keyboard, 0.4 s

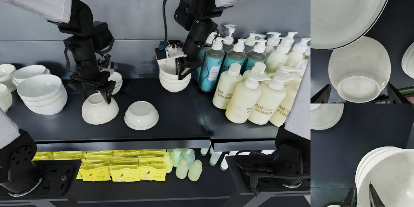R 91 295 495, -26 96 10, -20 -16 97, 19. L -195 329 405, 0 100 -2, 95 0 -31, 85. Camera 393, 0 66 75, 100 0 0

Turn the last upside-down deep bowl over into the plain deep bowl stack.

R> z36 L> r4 w1 x17
